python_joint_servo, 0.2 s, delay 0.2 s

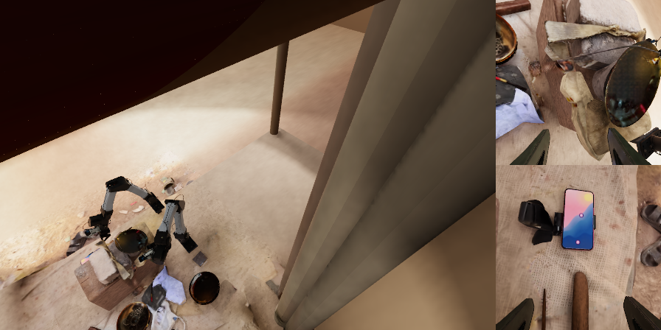R joints -2 113 57 -2 -2 0, 437 -236 140, 53 2 -85, -1 -100 -3, 87. L joints 40 71 66 -76 47 37, 240 272 371, 55 -50 -67, -17 -85 50, 59. Camera 201 1102 1818, -47 -48 -74, -72 70 0
right.servo_j([-0.030, 1.967, 0.990, -0.033, -0.037, -0.001])
right.gripper.move(0.087)
left.servo_j([0.704, 1.247, 1.145, -1.334, 0.826, 0.648])
left.gripper.move(0.059)

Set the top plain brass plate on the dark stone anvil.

right.gripper.move(0.088)
left.servo_j([0.711, 1.269, 1.187, -1.339, 0.819, 0.660])
left.gripper.move(0.060)
